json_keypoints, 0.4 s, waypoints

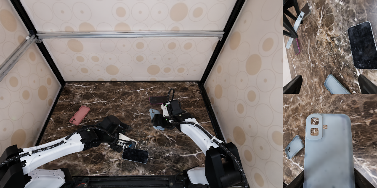R 300 -164 120, 38 42 -82, 2 -89 -45, 75. L 200 11 152, 31 -57 -76, -77 32 -56, 94. Camera -130 -54 900, 64 -2 -77, -1 -100 1
{"right": {"points": [254.5, -214.6, 218.6, 299.3, -121.6, 141.3, 301.2, -206.0, 98.7]}, "left": {"points": [163.4, 79.7, 243.1, 156.6, 29.4, 120.4, 243.9, -7.7, 183.8]}}

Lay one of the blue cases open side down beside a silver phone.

{"right": {"points": [257.3, -224.9, 168.2, 319.4, -179.1, 68.8, 319.6, -254.6, 63.0]}, "left": {"points": [148.2, 23.3, 229.6, 117.7, 8.9, 101.0, 222.6, -26.1, 131.1]}}
